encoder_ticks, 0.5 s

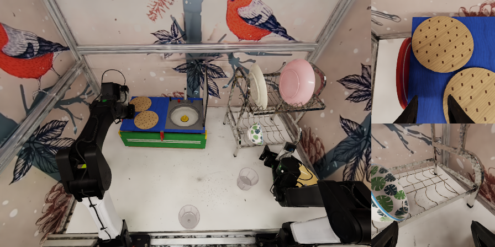R joints -2 86 11 62 18 8, 350 -365 111, 91 -33 -24, -36 -93 -7, 90. L joints 5 112 102 -41 7 7, 523 338 204, 63 -4 -77, -7 -100 -1, 37. Camera -48 61 797, 64 0 -77, -1 -100 -1
2028,3031,2172,2751,2249,2141,90,2108,3320,3211,1587,2123,2131,37

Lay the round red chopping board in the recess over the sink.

2028,3031,2172,2751,2249,2141,90,2156,3301,3206,1626,2161,2157,38
